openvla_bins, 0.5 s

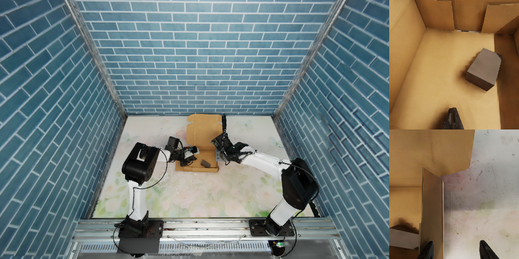R 160 143 905, 2 15 99, 100 1 -2, 47. L 0 182 984, 80 24 54, 16 79 -60, 0. Camera 888, 1 -64 -77

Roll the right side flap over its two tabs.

115 134 158 136 128 128 133 128 128 128 128 128 128 0
